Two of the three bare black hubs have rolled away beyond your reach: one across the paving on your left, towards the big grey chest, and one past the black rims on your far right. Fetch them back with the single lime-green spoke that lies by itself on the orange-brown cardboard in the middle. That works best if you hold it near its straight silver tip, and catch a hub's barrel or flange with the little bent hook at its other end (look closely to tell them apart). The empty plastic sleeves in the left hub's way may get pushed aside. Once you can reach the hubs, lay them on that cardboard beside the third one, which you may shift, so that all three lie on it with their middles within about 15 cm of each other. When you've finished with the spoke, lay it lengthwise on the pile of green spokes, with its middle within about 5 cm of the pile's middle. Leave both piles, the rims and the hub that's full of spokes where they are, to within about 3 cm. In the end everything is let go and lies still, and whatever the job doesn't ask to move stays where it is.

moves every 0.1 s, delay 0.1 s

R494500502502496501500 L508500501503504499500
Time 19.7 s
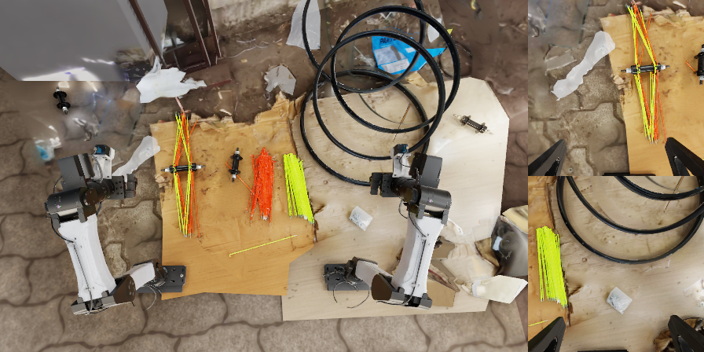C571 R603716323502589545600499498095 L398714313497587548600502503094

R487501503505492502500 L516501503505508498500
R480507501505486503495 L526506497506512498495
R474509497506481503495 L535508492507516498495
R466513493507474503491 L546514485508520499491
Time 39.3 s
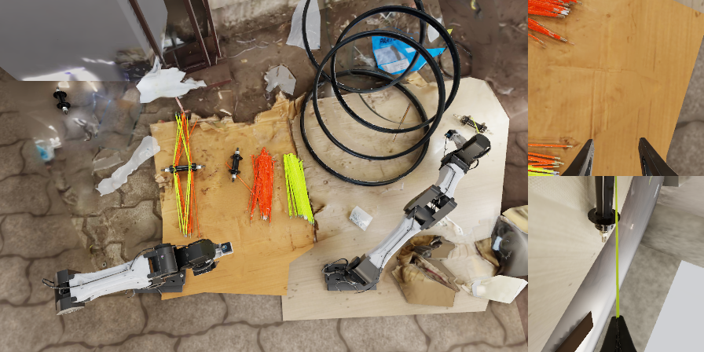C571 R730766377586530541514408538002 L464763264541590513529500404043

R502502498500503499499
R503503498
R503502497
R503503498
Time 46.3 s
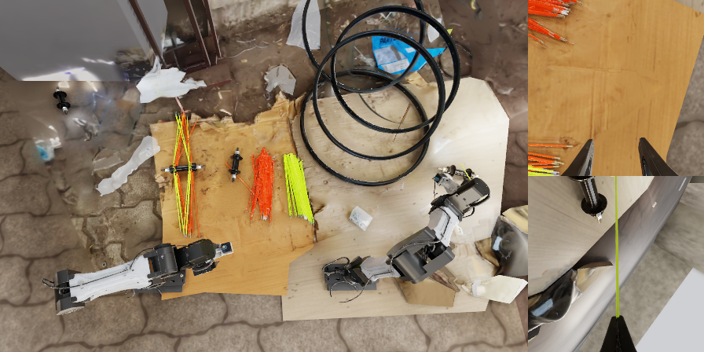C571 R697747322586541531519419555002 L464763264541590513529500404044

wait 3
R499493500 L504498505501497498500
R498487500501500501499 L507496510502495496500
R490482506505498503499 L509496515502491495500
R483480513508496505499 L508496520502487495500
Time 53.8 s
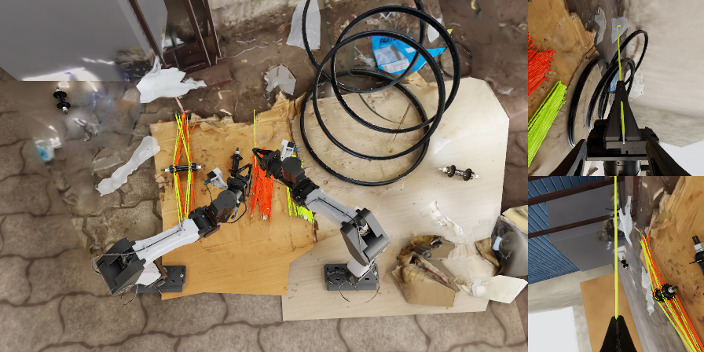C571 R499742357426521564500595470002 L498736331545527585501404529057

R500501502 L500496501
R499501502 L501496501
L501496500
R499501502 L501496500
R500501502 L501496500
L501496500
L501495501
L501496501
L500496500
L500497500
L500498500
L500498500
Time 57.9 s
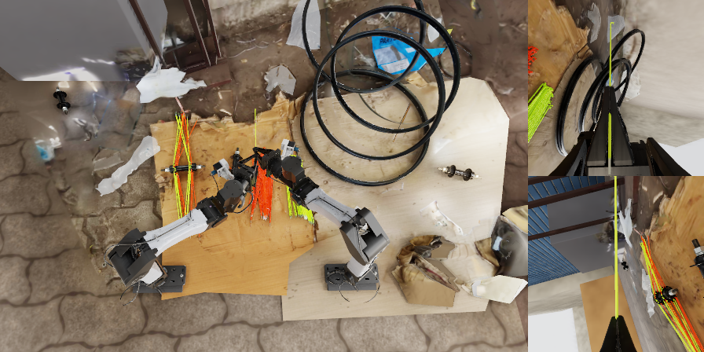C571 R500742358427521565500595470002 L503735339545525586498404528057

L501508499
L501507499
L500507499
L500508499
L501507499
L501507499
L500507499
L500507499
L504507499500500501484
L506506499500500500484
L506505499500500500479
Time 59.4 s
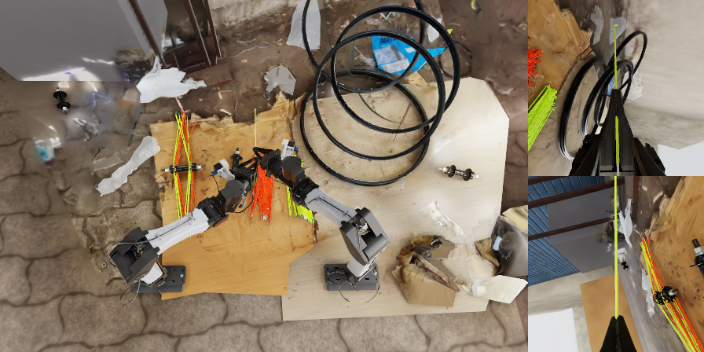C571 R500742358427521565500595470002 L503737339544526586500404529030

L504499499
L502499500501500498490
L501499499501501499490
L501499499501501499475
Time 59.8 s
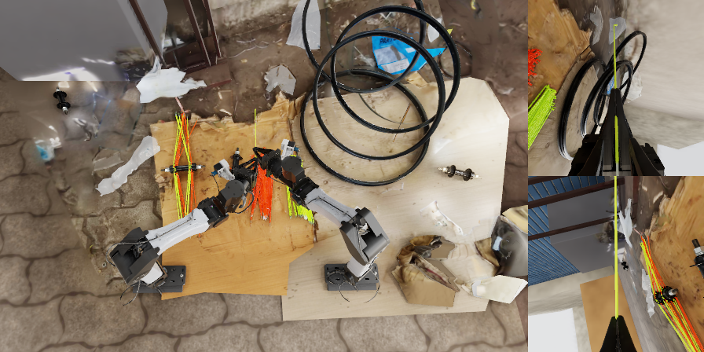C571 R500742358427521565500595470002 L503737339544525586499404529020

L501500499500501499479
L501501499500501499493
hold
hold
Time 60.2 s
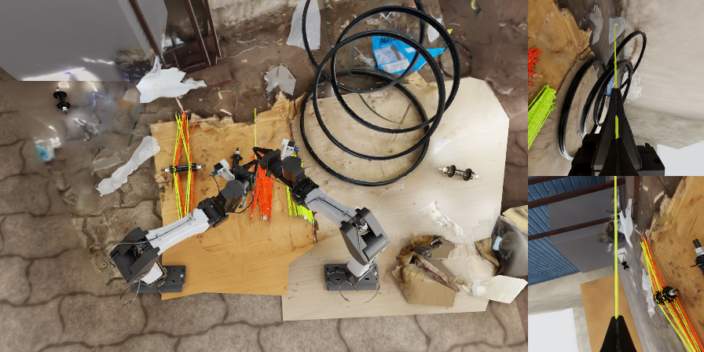C571 R500742358427521565500595470002 L503737339544525586499404529002

hold
hold
hold
hold
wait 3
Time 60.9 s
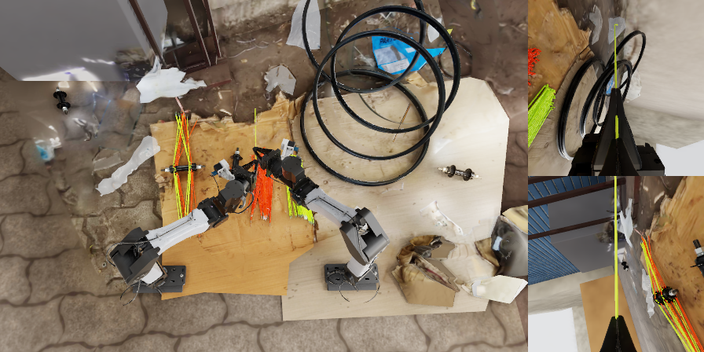C571 R499742358427521565500596470002 L503737339544525586499404528002

R500501500499500500514
R500500500499500500505
hold
hold
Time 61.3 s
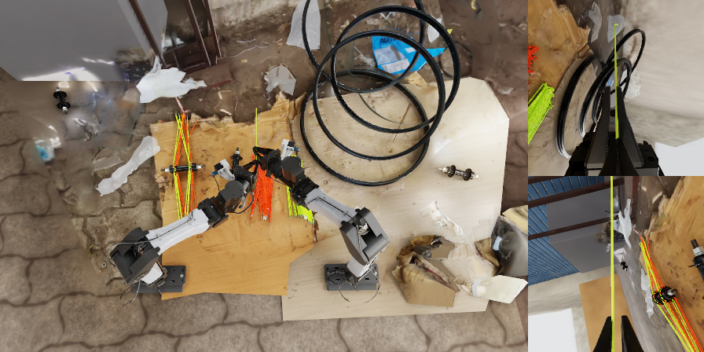C571 R500742358427521565501595470004 L503737339545525586498404529002

hold
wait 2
R502499498500500501509
R503500497500500500509
R507496493501499501520 L496499501500499502499
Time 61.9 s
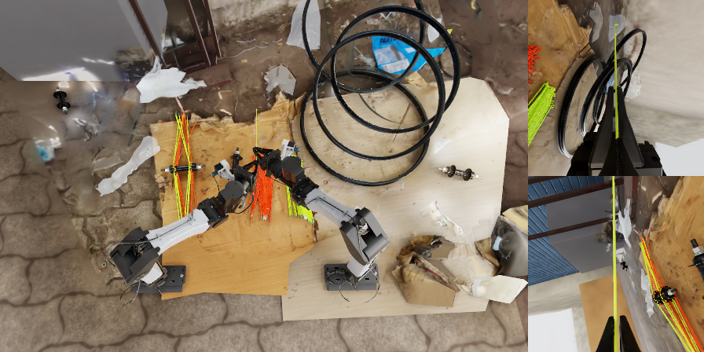C571 R500743358427522565501595469012 L503737339545525586498404529002

R510490489502498502514 L493499501501499504499
R521492486501500500520 L484501503501498508499
R530493484500502497512 L476503504502497512499
R548493492501509495513 L464499507504496517499
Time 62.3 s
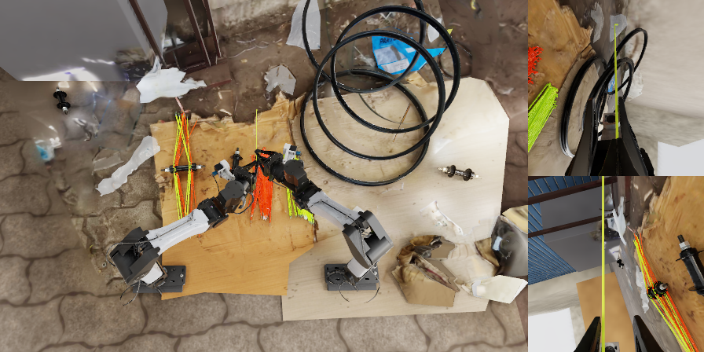C571 R504745353427525563503594466037 L502738339544527586502404528002

R561491501502514493507 L454494510506496521499
R571490508503517491506 L445487512509497527499
R577491513503519489500 L439485514510499531499
R581495514502520487500 L428486516510499539499
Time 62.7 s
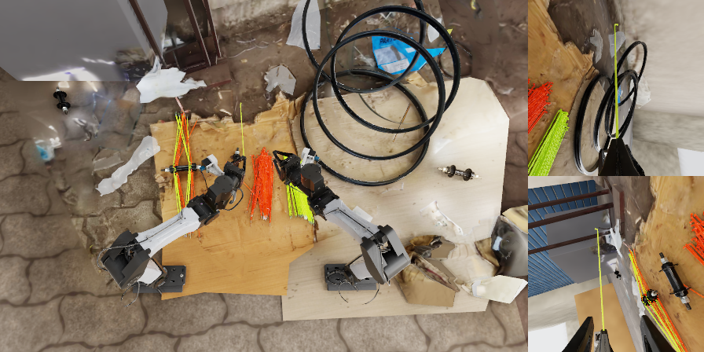C571 R524742353438530573504594465045 L487736344534527590520404521002

R582500513501520486500 L421488517510499544499
R582504512499519485500 L416490517508498548499
R582506510498518484500 L415492516506499550499
R579499510498516485500 L416486516505499551499
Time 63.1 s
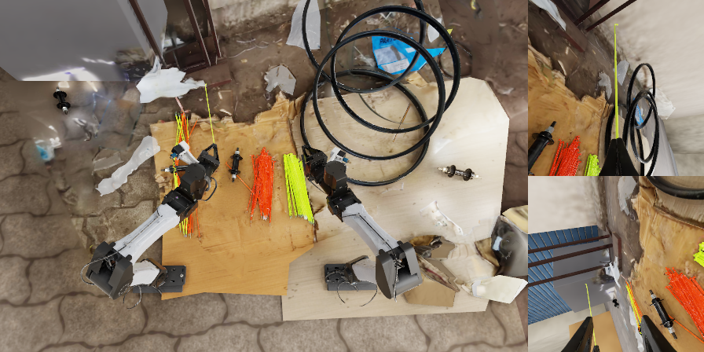C571 R551742357458536583507593463045 L460731353517527595555418514002

R576493509498514487500 L417479517504499551499
R572493507497512488500 L417484517501501552499
R568491506497509489500 L418487517498502551499
R569497506495509489505 L417493515494502551499
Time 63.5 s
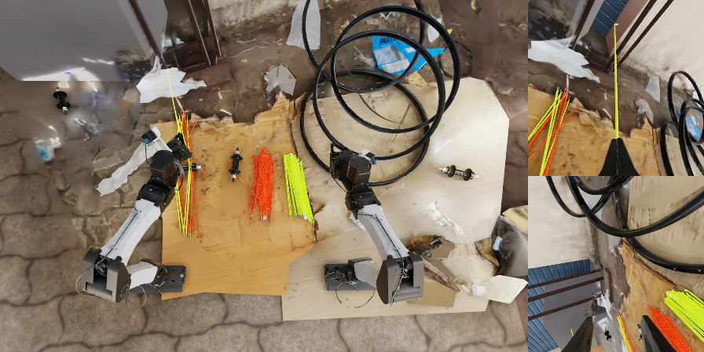C571 R577743359478546586510589455045 L429728361497529596586451517002

R572504506493510489505 L418498514491502550499
R574507505492511489500 L419501514487503549499
R575509505491511489500 L418505514485504548499
R576511503491511489500 L417506512482504547499
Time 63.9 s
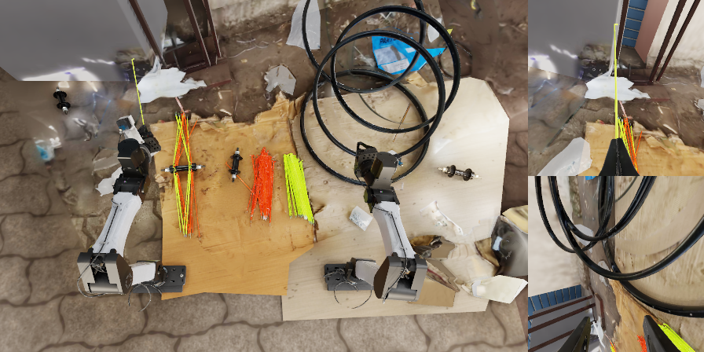C571 R602746360496554584509584446049 L399728366479532592597496524002

R576509502490511490500 L417506510481505546499
R581509499489513489500 L417507509479505544499
R585510497488515487500 L417508507477506543499
R586512493487515488500 L416511506475506540499
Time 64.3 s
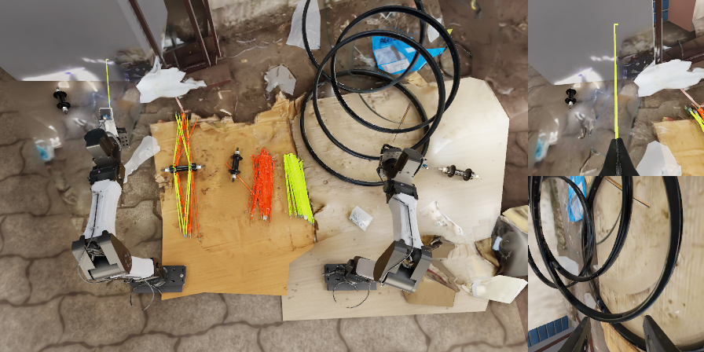C571 R628749358513563576506576436049 L368730369463537586589541521002

R585514491486515489500 L416513504473506539499
R583515490485513491500 L414516501470505537499
R581515489484512492500 L412519497467504536499
R580517487484512493505 L413521493466502533499
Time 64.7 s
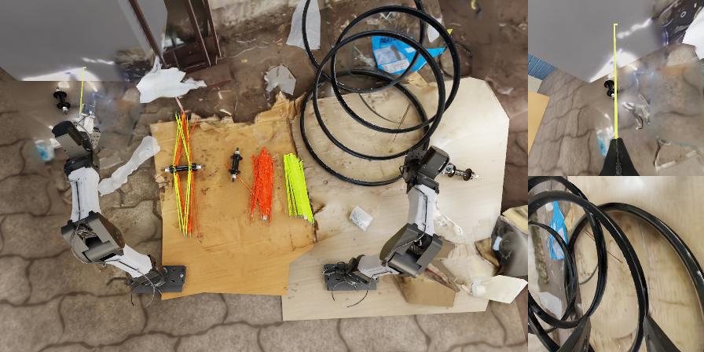C571 R655755355528572563499566425049 L338733371450542576568574504002

R578519485483512495505 L414523489465501530499
R577522482483511496500 L426522489467501525499
R577523480482511498500 L436521490469502521499
R574524478482511499500 L451519491474503516499
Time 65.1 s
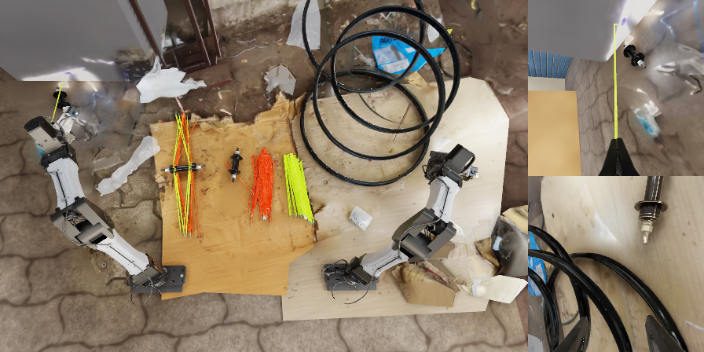C571 R680761351537579548489555417053 L312737370438546563545587480002

R572525477481511500500 L461517492478504512499
R560524477482509501500 L473514492483503508499
R550523478484508502500 L481512493487502505499
R532519480486505502500 L493505499493503503499
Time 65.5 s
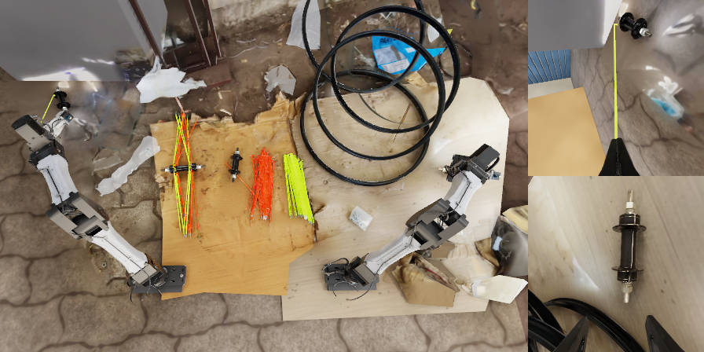C571 R702767346541585533479544413053 L302740369434549557534587465002

R522515483489504502500 L502499506499504501499
R509509492494501501500 L503498505501503500499
R502503502499499501500 L502498504
R501502503 L501498503
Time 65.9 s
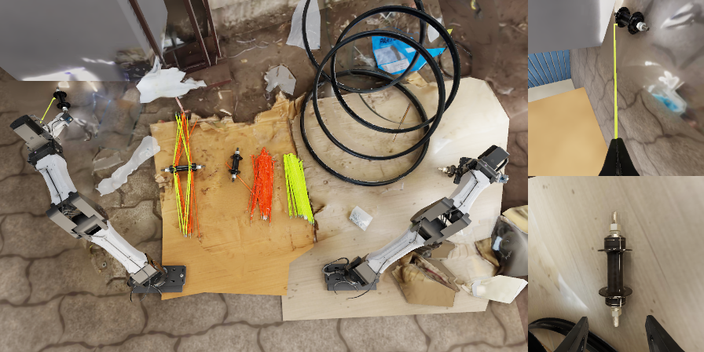C571 R706769344540587528476539411053 L301741369434549557532587462002

R502502503 L501498504
R503502501 L501498504
R503501501 L501498503
R504501501 L500498503
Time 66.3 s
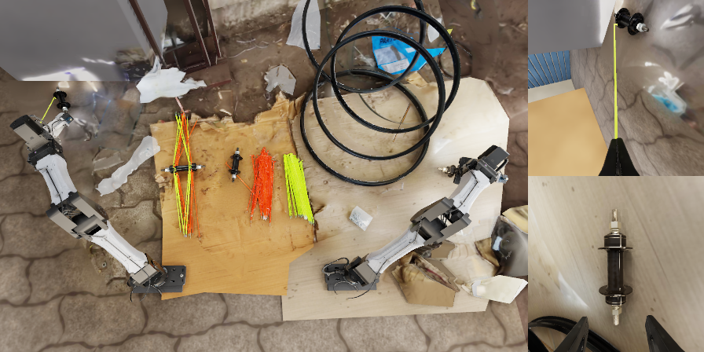C571 R706769344539587529476540411053 L302740370435549558532587462002

R504501500 L500498503
R504501500 L500498503
R504502500 L500498503
R504502500 L500498502
R504502500 L500499502
R504502501
R504502501
R503503501
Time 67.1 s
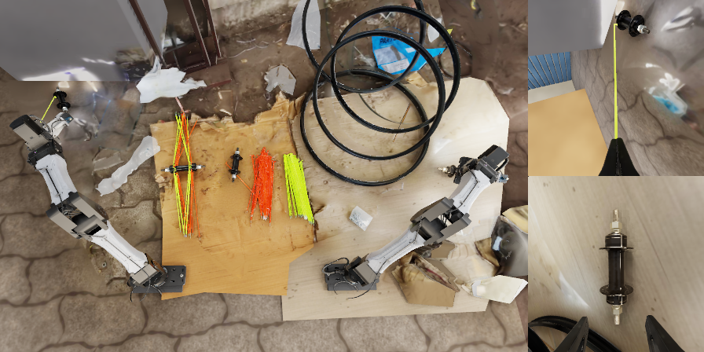C571 R706768345540587529477540411053 L302740370435549558532587463002

R502504500
R502505499
R502505499
R502505499
R502505500
R508506504500500498500 L498507502
R515507508502500496500 L496514504
R520514509502500496500 L495519505501500501499
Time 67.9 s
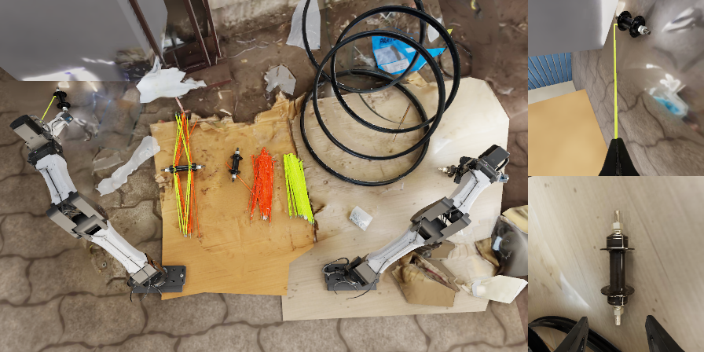C571 R707769345540587529477540411053 L301741371435548559532587463002

R523519510502500497500 L494522505
R525524511502499498500 L496523504
R525528511 L497526503
R522528511 L498527501
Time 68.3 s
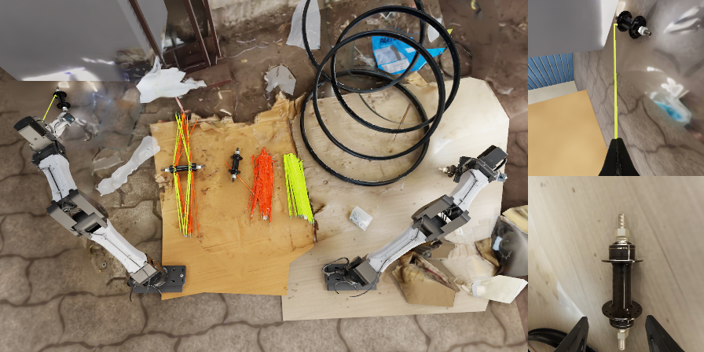C571 R712777348540587530477541412053 L300746373434546560530589465002

R520527511502499499500 L500525499
R515524509501499500500 L501521498
R512522506500499501500 L501516497
R506520500498500502493 L502507497
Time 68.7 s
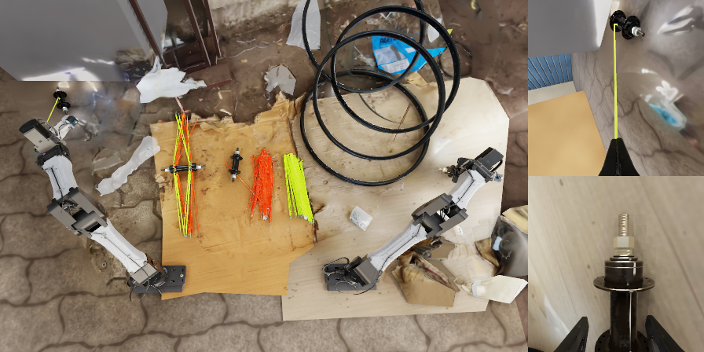C571 R717786351539587531478542412053 L299750373435546560530588465002

R501520495497500504493 L503502496
R500517494497500504493 L503502496
R502512496498500502500 L503502496
R505504498499501499500 L503502496
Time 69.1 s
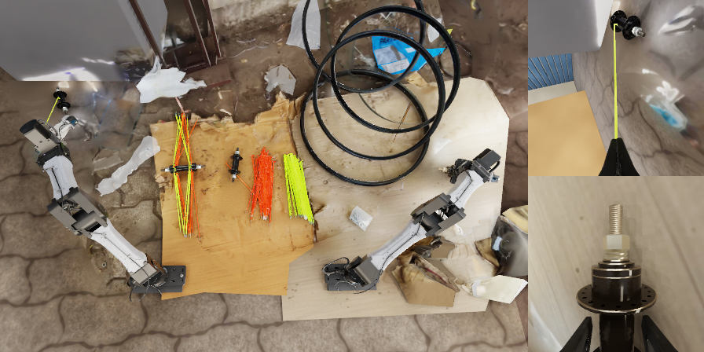C571 R717790351537588530477540411045 L299750373434546560530589465002

R506500499499502496500 L503502496
R506500499499502496500 L503502496
R506500499499502497500 L503502496
R505501497499502498500 L503502496
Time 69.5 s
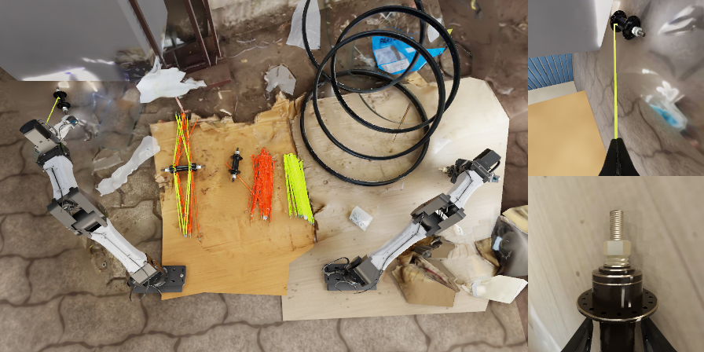C571 R718790351538588529477540411045 L299750373434546560530589465002

R505501497499502498500 L503502496
R504501498 L502500496
R504501498 L501496498
R504501498 L501493499
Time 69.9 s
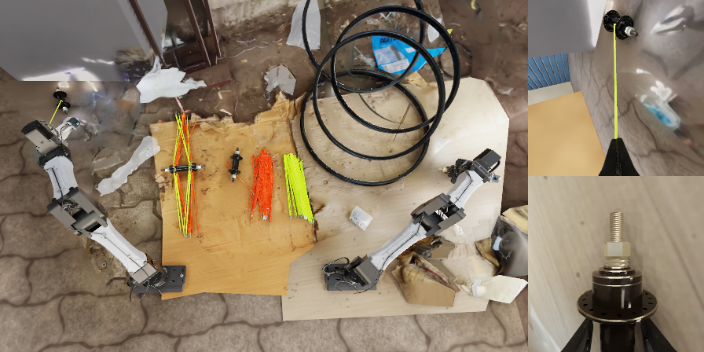C571 R718790351538588529477540411045 L300753372435548559532587463002

R504501498 L501493499
R504501498 L500493499
R504501498 L500493499
R504501498 L500492499
R503501498 L500493499
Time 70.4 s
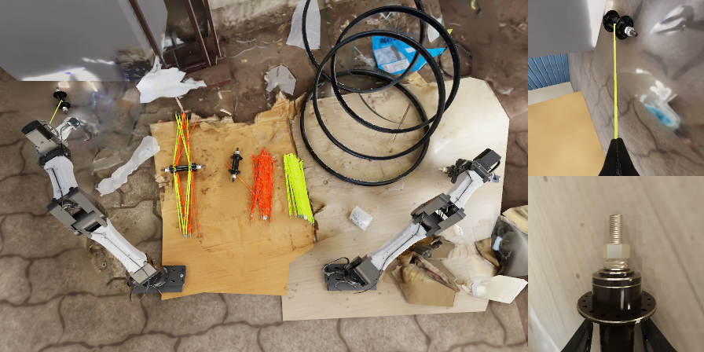C571 R718790351539588529477539411045 L300753372435548559532587463002

R503501498 L501493499
R503501499 L501493499
R503501499 L500493499
R503501499 L500493499
R503501499 L500493499
R503501499 L500493499
R503501499 L500493499
R503501499 L500493499
R503501499 L500493499
R503501499499501499460 L500493499501500501499
R502501499499501499460 L498493498502499502499
R500504498499500500475 L497491496503499502499
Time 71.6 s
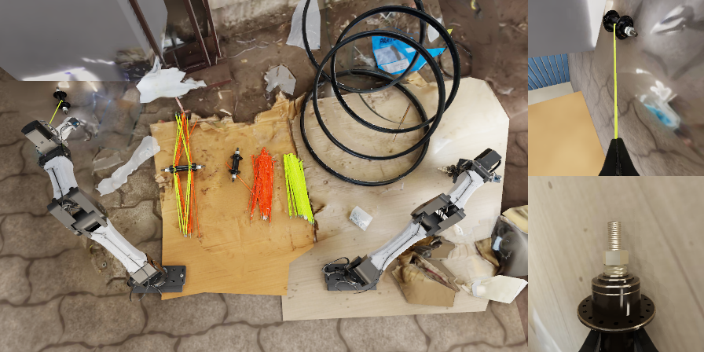C571 R719789351540587529476540411026 L300753372435548559532587463002

R500504498499500500475 L495490493503498503499
R500504498499500500475 L496490490503498503499
R499504498 L496491488503498502499
R500504498 L498491484503498502499
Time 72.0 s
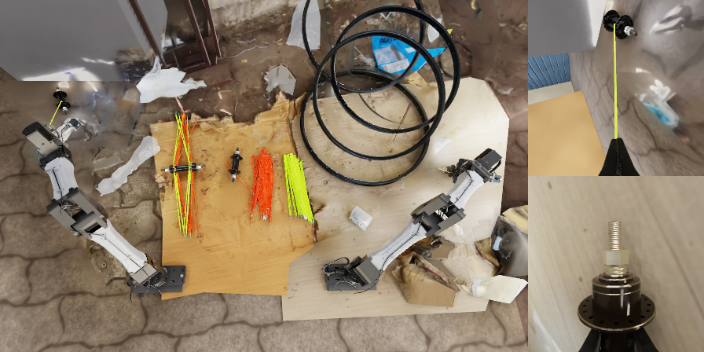C571 R719789351540587529476540411026 L301752371435548559531588464002

R500504498 L500491482502498502499
R499495497 L505492477502498502499
R497486497500500499490 L509493474502498502499
R492478494499500499490 L512494471502498502499
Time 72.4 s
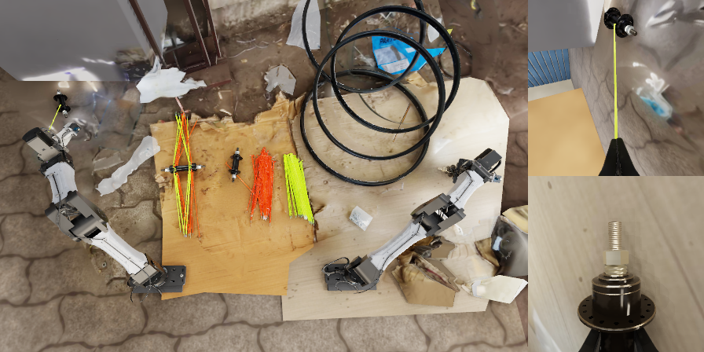C571 R719789351540587529476540412026 L304752364434547558532588464002

R486471490498501500490 L513494469502498502499
R481454495501499497490 L514494469502498502499
R478437503505497493490 L515495468502498502499
R464427511509493492490 L516495468502498502499
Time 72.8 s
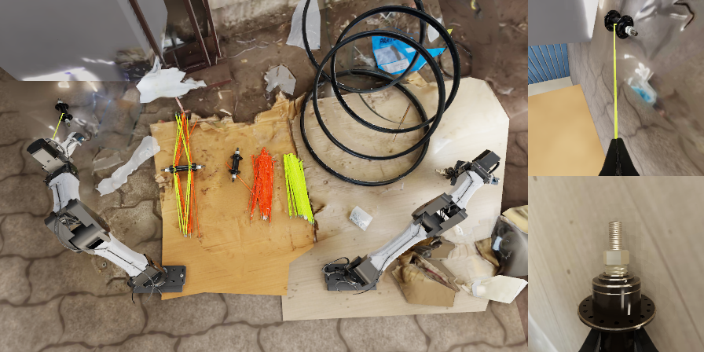C571 R713790346536590524474535410026 L310752354433547558532588465002

R455417519512490490490 L516495468502498502499
R442417526515487489490 L515496468502498502499
R434422530516485489490 L515497468502498502499
R427434529516484490490 L514496469502497502499
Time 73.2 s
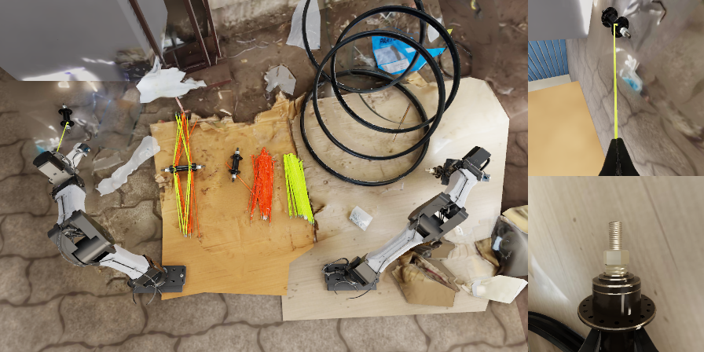C571 R693778349534589530484537408026 L317752342433548556533588465002

R423444527515485491490 L514494471503498503499
R426451522513487490490 L512492475503498503499
R429452518512489489490 L510493476503498503499
R430452517513490489490 L507494482503498503499
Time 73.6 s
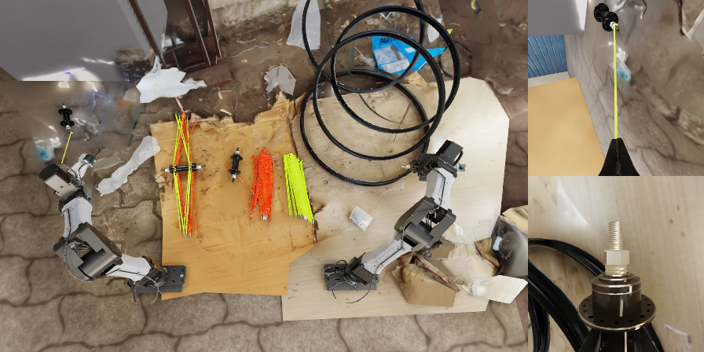C571 R664772353529588538501539408026 L323752333432547556533588465002

R429452516514490490490 L505495485502498502499
R426454515515490492490 L501492491501498501499
R423458514515489494490 L498489495499498499499
R421462512514490495490 L496482499
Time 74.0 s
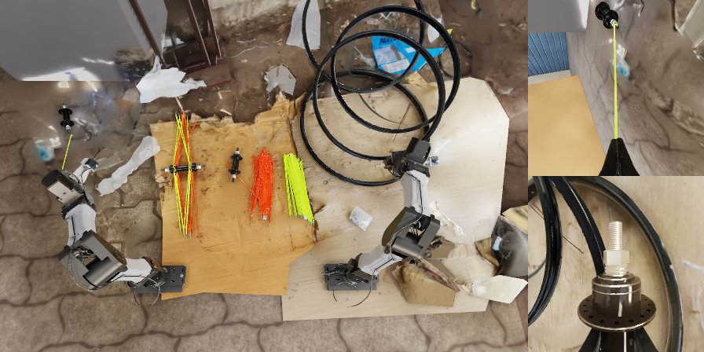C571 R636767356525586545517542411026 L326750329431546556532588466002

R420465510513490497490 L494475502
R420470504510490498490 L493465504500499500499
R421475498508491499490 L494463504
R422477493507491499490 L496471502
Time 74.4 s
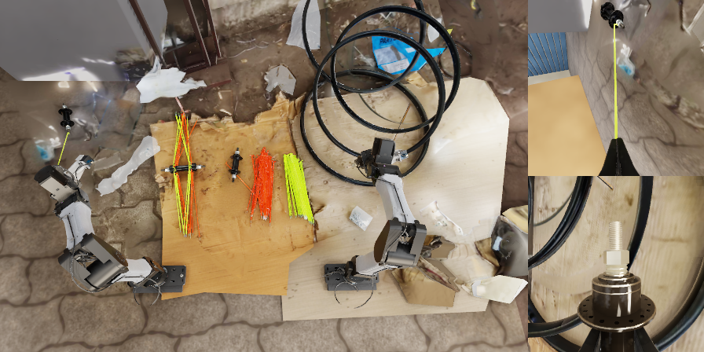C571 R607765358517584551533544416026 L324741331432547556533588466002

R422479492506491500490 L497479501
R421477497507491500490 L498494501
R420475503509492501490 L497503503
R419474504510492502490 L497503504
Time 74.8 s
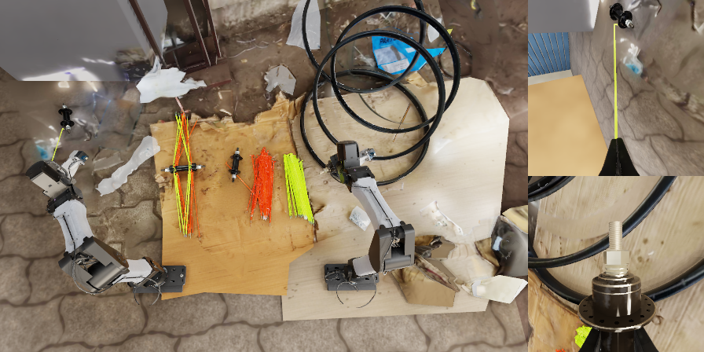C571 R578765354509586551547542422026 L324737331432548555533588465002

R417475506510492502490 L496502504
R417480502509492502490 L496502503
R418483499508492502490 L495502503
R418484496507492503490 L495502503
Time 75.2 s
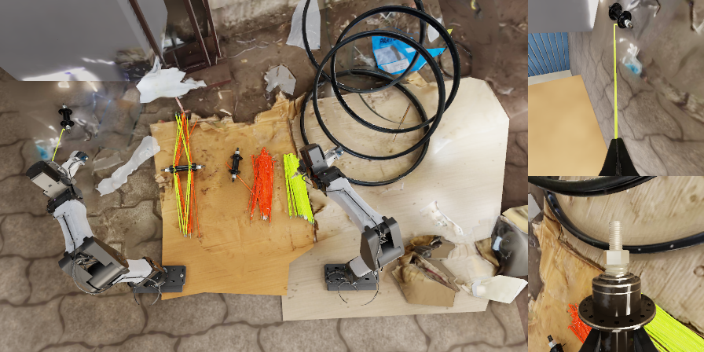C571 R548764352499584554558544432026 L324737331432548555533588465002

R418484495507492503490 L495502503
R417484494507491503490 L495502503
R416485493507491503490 L495501503
R417486490506491503490 L496501503
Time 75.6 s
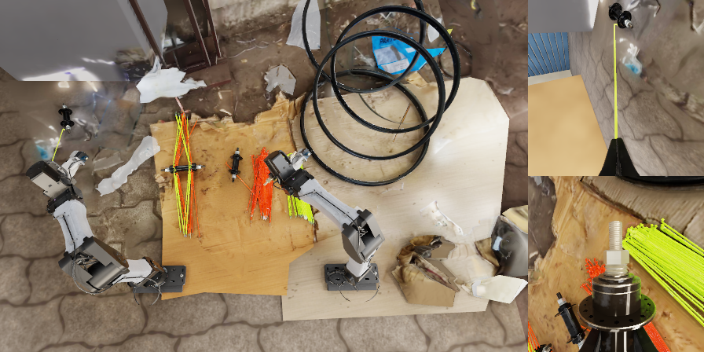C571 R519766348490584553567545441026 L324737331432548555533588465002

R417487489506490503490 L496501503
R416489484504489504490 L497500502
R415491481503487504490 L496500502
R418493478501486504490 L496500502
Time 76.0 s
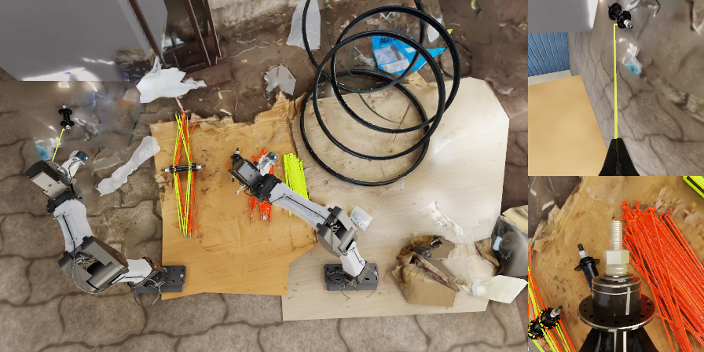C571 R490768342481584551575546452026 L324737331432548555533588465002

R421494475499484505490 L497500503
R435493478499486504490 L497500503
R448491482500489503490 L497500503
R465488488501492502490 L496500502
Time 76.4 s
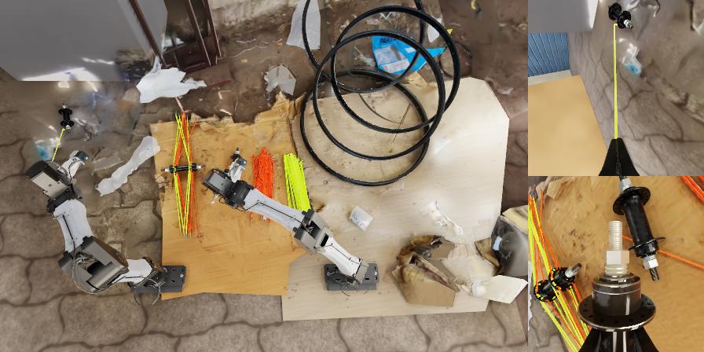C571 R466772335472585545580547463026 L324737331432548555533588465002

R477486493502495502490 L496500502
R492487501503499501490 L497501502
R500488508504502501490 L498500501
R500486509504502501490 L498500501
